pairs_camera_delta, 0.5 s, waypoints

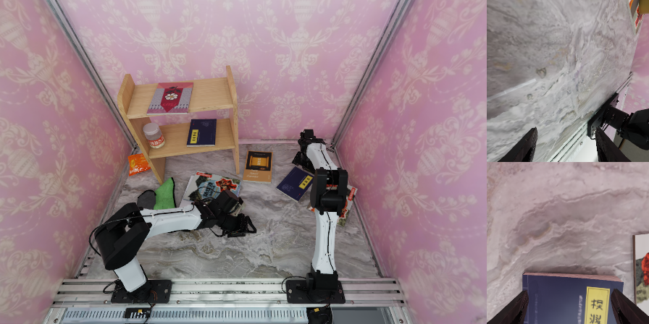R 313 30 1055, 21 40 89, 79 46 -40, 77. L 20 276 829, 70 51 49, 70 -40 -59, 59. Camera 885, 0 -64 -77

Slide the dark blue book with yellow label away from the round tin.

R: position x=+25 y=-11 z=+23 rotation rx=+0.6 ry=+3.9 rz=+3.3 | L: position x=+0 y=+0 z=+0 rotation rx=+0.0 ry=+0.0 rz=+0.0 grip=+1
